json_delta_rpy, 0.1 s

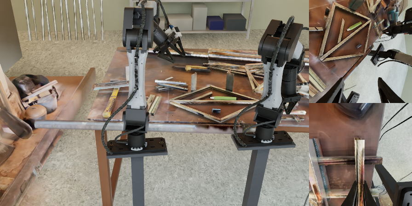R 132 -377 45, -4 -15 -99, -100 7 2, 12. L 291 45 226, -18 -67 -72, -53 -55 65, 60. Camera -933 259 710, 87 -8 -49, -10 -100 0

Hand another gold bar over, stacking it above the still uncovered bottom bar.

{"right": {"position": {"x": -1.2, "y": 0.8, "z": 0.2}, "rotation": {"roll": 0.5, "pitch": 0.3, "yaw": 0.0}, "grip": 0.00}}
